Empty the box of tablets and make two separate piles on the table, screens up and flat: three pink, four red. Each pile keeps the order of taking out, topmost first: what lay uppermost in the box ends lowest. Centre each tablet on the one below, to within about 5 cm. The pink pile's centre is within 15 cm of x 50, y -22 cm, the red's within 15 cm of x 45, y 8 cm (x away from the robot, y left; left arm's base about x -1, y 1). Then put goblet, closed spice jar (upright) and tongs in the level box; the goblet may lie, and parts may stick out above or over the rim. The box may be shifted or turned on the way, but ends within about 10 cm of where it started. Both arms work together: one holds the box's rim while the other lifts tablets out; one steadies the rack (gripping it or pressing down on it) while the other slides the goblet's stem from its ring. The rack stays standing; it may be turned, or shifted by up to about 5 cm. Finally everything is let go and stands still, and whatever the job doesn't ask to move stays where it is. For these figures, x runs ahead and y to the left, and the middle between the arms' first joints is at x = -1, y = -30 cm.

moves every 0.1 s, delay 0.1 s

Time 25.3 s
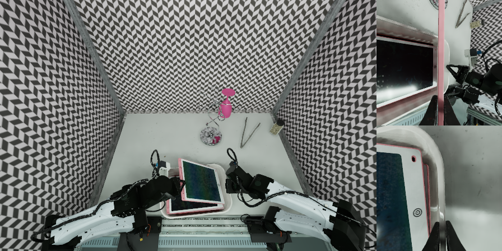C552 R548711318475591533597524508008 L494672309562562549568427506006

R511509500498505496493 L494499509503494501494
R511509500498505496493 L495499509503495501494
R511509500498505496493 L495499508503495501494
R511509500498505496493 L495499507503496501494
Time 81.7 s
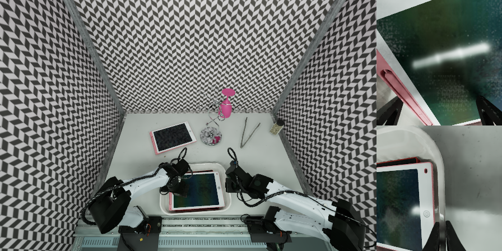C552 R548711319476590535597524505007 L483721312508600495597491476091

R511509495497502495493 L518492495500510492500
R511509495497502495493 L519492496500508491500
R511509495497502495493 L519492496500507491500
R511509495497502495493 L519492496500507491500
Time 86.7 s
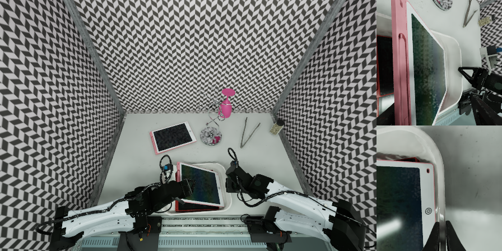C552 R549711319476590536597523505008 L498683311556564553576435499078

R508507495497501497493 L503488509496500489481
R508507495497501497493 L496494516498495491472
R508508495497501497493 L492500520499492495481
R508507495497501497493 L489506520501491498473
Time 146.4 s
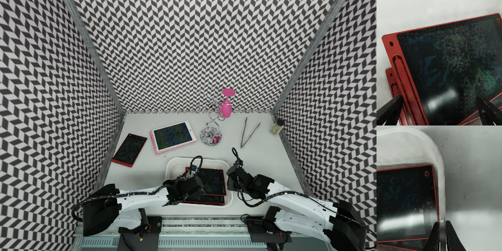C552 R553711322484590542597521492008 L504712320530581550592489463091

R493509484493488499493 L516463512504481472500
R493509484493488499493 L518461511501481471500
R493509484493488499493 L520459511499482471500
R493509484493488500493 L522455511497482469500
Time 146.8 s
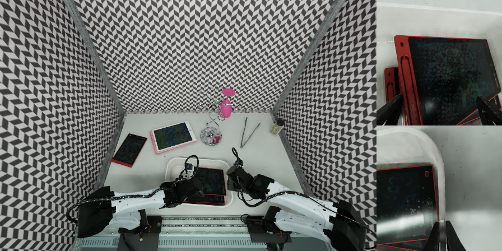C552 R553711322484590542597521492008 L505707322534575557594474478091

R493509484493488500493 L525453509496485468500
R493509484493487499493 L527453507494488467500
R493509484493487500493 L532453502492496466500
R492509484493487500493 L537454496489504466500
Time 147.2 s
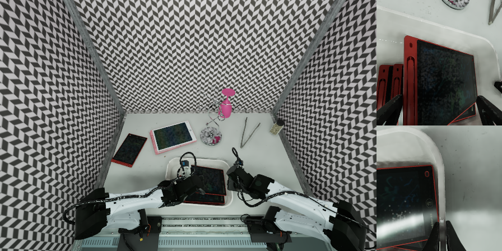C552 R553711322484590542597521492008 L509699323540571558589456493091

R492509484493487500493 L516464504493501475500
R492509483493487500493 L486481516497493488500
R492509483493487500493 L482494514497494494472
R492509483493487500493 L488500506496499496472
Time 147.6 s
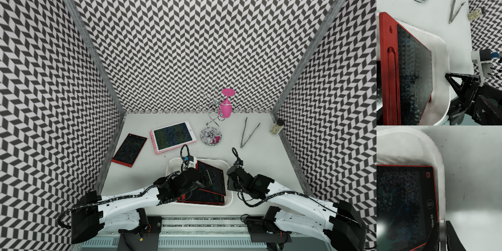C552 R553711322484589542597521492008 L520686322565558548570429491084

R492509484493487500493 L488509503495501498468
R493509483493487500493 L484516505495500500482
R492509483493487500493 L477523511496497503473
R493509483493487500493 L474529514497494506481
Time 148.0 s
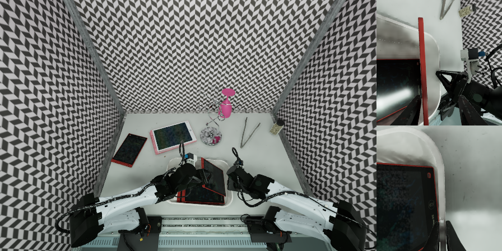C552 R553711322484589542597521492008 L522683322573554542563423491046

R493509483493487500493 L473530514498493508472
R492509483493487500493 L474530514500492509481
R493509483493487499493 L474531512500493509481
R492509483493487500493 L474532510501493510487
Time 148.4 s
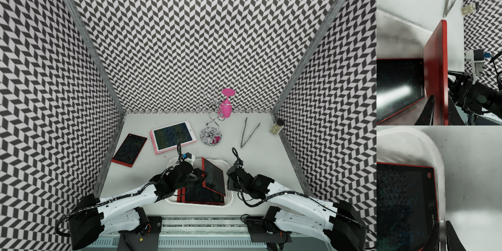C552 R553711322484589542597521492008 L519687323573556539562422494012

R492509483493487500493 L474533509501493510489
R490509482493486500492 L479525506500494507493
R490509482492486500492 L482520504499495505495
R490509482492486500492 L481519502498496507495
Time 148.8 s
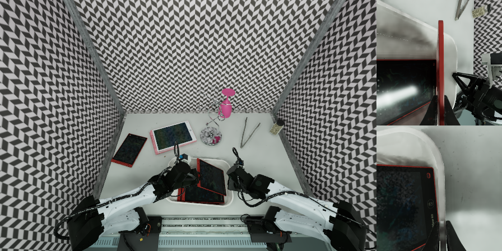C552 R554711323485589542598520491008 L514692324569560541567426496006

R490509482492486500492 L479515501498496507495
R490509482493486500492 L477511501498496508495
R490509482493486500492 L478501504500496505495
R490509482492486500492 L482489508502495502495
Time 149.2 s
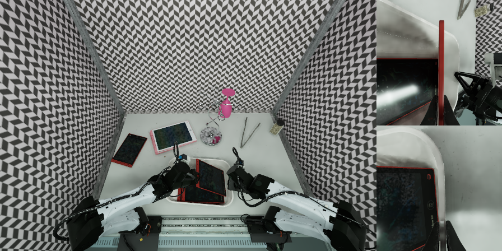C552 R554711323485589542597520491008 L513693324568561540568427497005

R490509482492486500492 L483490510503493502495
R491509482492486500493 L483494512503492503495
R491509482492487500493 L482500511503492504495
R491509482492486500493 L482501511503492504495
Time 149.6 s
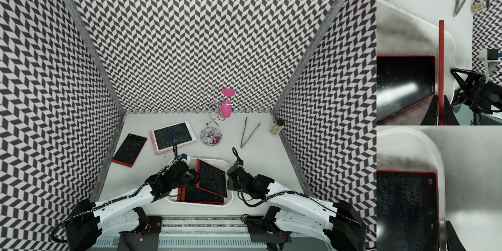C552 R553711323485589543597521492008 L513690323570560537567426495005

R491509482492486500493 L482501511503492504495
R491509482492486500493 L482501511503492504495
R491509482492487500493 L484503510502493504495
R492509481492487500493 L487506508501494505495
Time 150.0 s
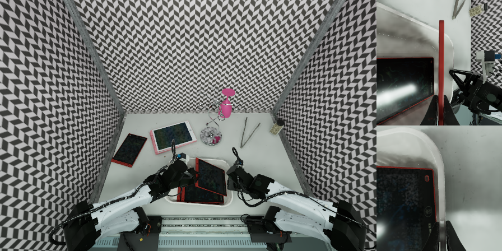C552 R553711323484589543597521492008 L512688324570559540566425495005

R492509482492487500493 L491508505501495505495
R492509481492487500493 L494506503500497503495
R492509481492487500493 L497504501
R492509481492487500493 L499503500
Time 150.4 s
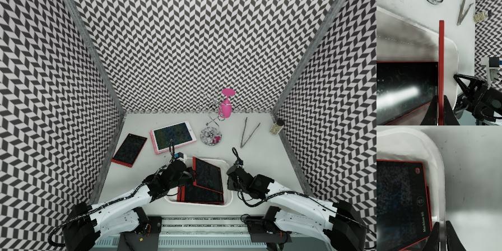C552 R553711323484589543597521492008 L509689326566561543569428498005

R492509481492487499493 L500502499
R492509481492487499493 L500502499
R492509482492487500493 L500502499
R493509482492487499493 L500502499
R493509481492487499493
R493509481492487499493
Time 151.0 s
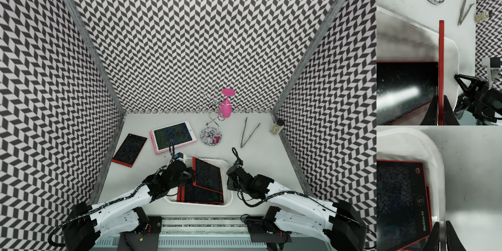C552 R553711323484589543597521492008 L509690326566562543569428498005

R493509481492487499493
R493509481492487499493 L496494496498501499495
R493509481492487499493 L492487493495501497495
R493509481492487499493 L488471493495501494495
R493509481492487499493 L487457495495501490495
R493509481492487499493 L489446496496501488495
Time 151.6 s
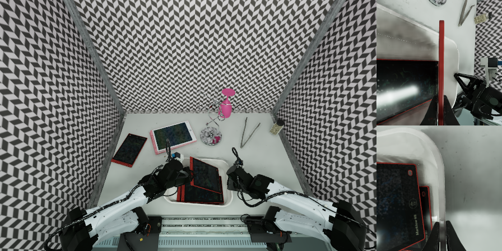C552 R553711323484589543597521492008 L505687325566561543568426500005

R493509481492487499493 L489443496497501487495
R493509481492487499493 L484452497497499488495
R493509481492487499493 L478461499497497489495
R493509481492487499493 L470475504498493492495
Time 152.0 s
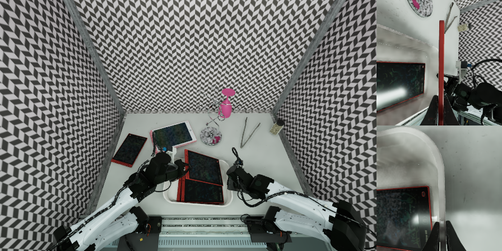C552 R553711323484589543597521492008 L500670327572552546557418502005

R493509481492487499493 L467484507499491493495
R493509481492487499493 L473489505500492495495
R493509482492487499493 L473497506500492495495
R493509481492487499493 L471505506500491496495
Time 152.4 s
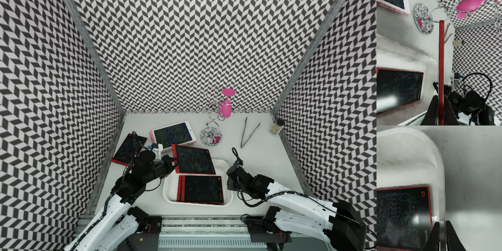C552 R553711323484589543597521492008 L488665331568546557551414508005

R493509481492487499493 L469510508499491497495
R493509481492487499493 L468507509501490497495
R493509481492487499493 L469504510502491497495
R493509481492487499493 L470503510503492497495
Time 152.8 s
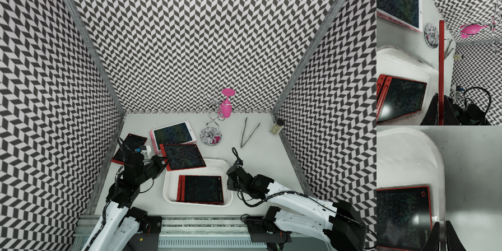C552 R553711323484589543597521492008 L475668335558544568547413516005

R493509482492487499493 L470503512503492497495
R493509481492487499493 L470501513505492497495
R493509481492487499493 L470499513506491497495
R493509481492487499493 L469496514507491498495
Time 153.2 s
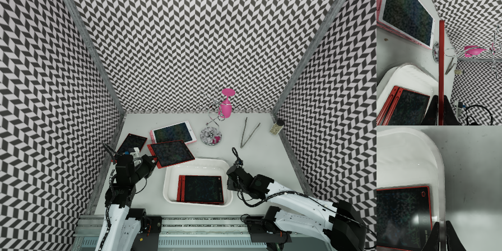C552 R553711323484589543597521492008 L461672339546543577541412525005

R493509481492487499493 L469495515507491498495
R493509481492487499493 L467495517508490498495
R493509481492487499493 L480495513506495499495
R493509481492487499493 L479496513506495499495
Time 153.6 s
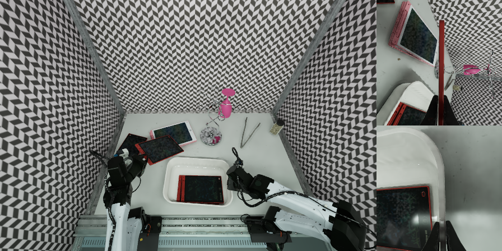C552 R553711323484589543597521492008 L448673344533540585535411528005

R493509482492487499493 L475495514506493499495
R493509481492487499493 L466497517506490499495
R493509481492487499493 L476496513505493499495
R493509481492487499493 L476495514506493499495
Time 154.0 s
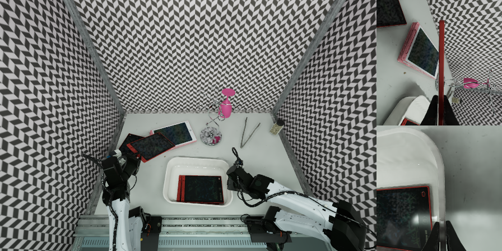C552 R553711323484589543597521492008 L438675347522539589531410531005

R493509481492487499493 L472495515507491499495
R493509482492487499493 L463496517507487498495
R493509481492487499493 L473494514506491499495
R493509481492487499493 L471495514506490499495
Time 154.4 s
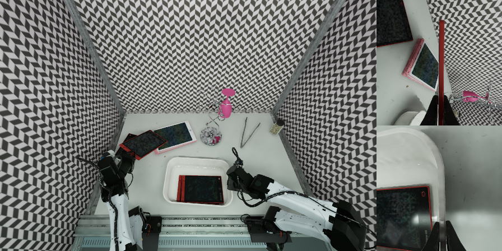C552 R553711323484589543597521492008 L429678351512537592526409533005

R493509481492487499493 L467495514506488499495
R493509481492487499493 L458495516507485499495
R493509481492487499493 L455499517506484499495
R493509481492487499493 L455501517507484499495
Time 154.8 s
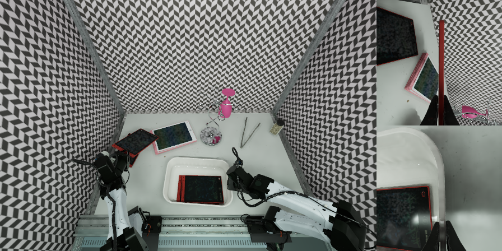C552 R553711323484589543597521492008 L420680354503536593521408535005

R493509481492487499493 L462499515507486500495
R493509481492487499493 L465502515508487501495
R493509481492487499493 L466504515509488502495
R493509481492487499493 L471513514510491502495
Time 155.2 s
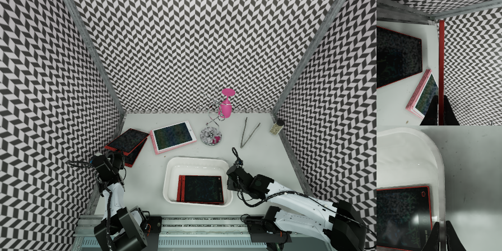C552 R553711323484589543597521492008 L407686359488535593513408536005

R493509481492487499493 L476518511510493503495
R493509481492487499493 L485518509511496504495
R493509481492487499493 L490512508512498506495
R493509481492487499493 L492502508513499507495
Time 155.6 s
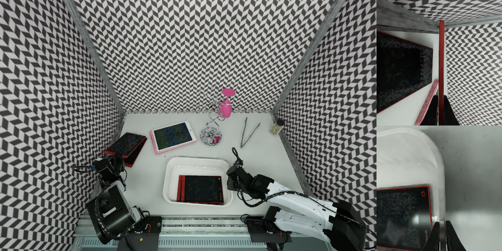C552 R553711323484589543597521492008 L402699360482535592508407537005

R493509481492487499493 L493496506510500505495
R493509481492487499493 L495492505508500504495
R493509481492487499493 L497494503505500502495
R493509481492487499493 L500500502
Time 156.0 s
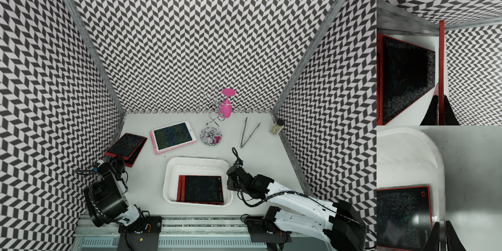C552 R553711323484589543597521492008 L400703361480530593510406533005

R493509481492487499493 L501506501501501498495
R493509481492487499493 L501507501500501498495
R493509481492487499493 L501506501500501498495
R493509481492487499493 L502505501500501498495
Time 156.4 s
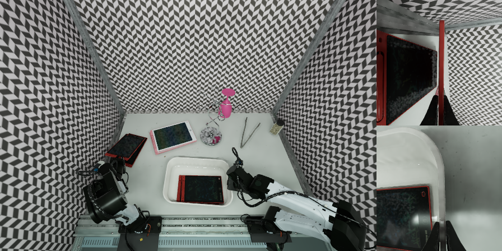C552 R553711323484589543597521492008 L401705360480532593509406534005

R493509481492487499493 L502505501
R493509481492487499493 L501503501
R493509481492487499493 L501501502
R493509481492487499493 L500499502
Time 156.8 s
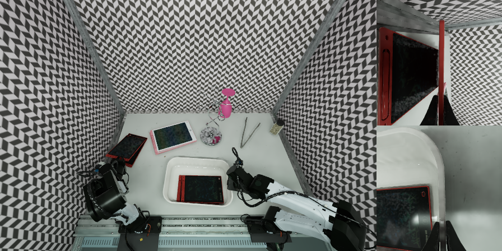C552 R553711323484589543597521492008 L401707360481533592508407535005

R493509481492487499493 L500498502
R493509481492487499493 L501498502
R493509481492487499493 L501499502
R493509481492487499493 L501499502
